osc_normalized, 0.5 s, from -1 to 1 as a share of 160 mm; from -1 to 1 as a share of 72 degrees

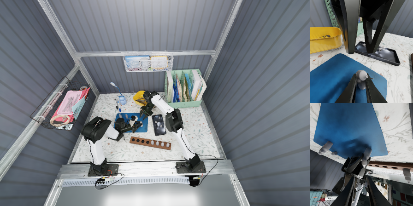R 354 40 110, -32 52 -79, -60 -76 -26, 27. L 338 61 45, 45 -85 -27, -87 -49 8, 20. Camera -130 -60 892, 63 -1 -77, -3 -100 -1

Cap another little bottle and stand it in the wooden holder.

[-0.001, 0.001, 0.005, -0.001, 0.003, 0.000, 0.41, -0.001, 0.002, 0.000, 0.000, 0.001, 0.001, 0.69]
